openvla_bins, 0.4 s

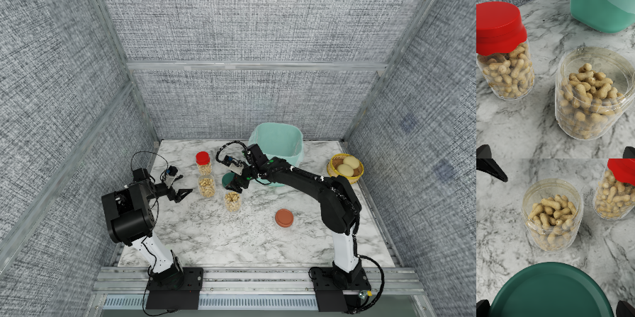R -32 93 860, -71 30 63, 26 -72 64, 89. L -247 116 905, 74 -15 66, 60 60 -53, 93. Camera 876, 0 -64 -77

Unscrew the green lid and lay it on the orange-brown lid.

163 144 123 128 136 138 164 117 127 122 127 109 106 255
